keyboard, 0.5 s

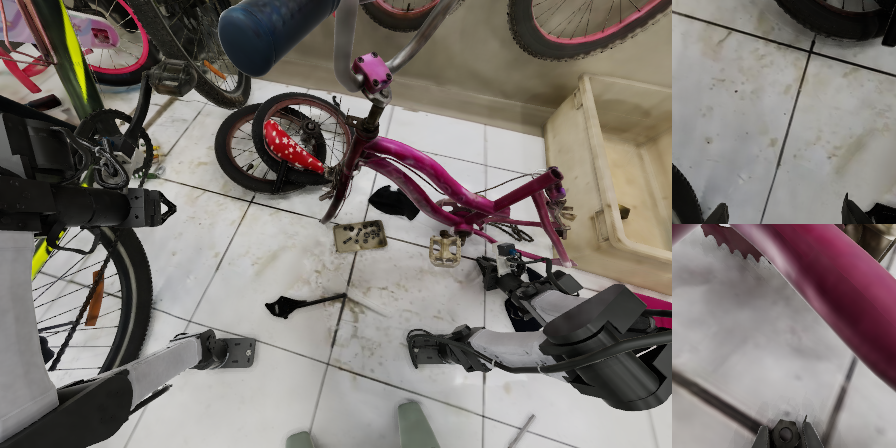R 469 701 200, -14 59 80, 97 -10 24, 15. L -357 408 220, 1 89 46, 100 -1 0, 58. Camera 715, 1 91 42, 100 -1 0

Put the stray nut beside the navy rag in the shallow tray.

R> r24 s9 i3 e3 l5 x15
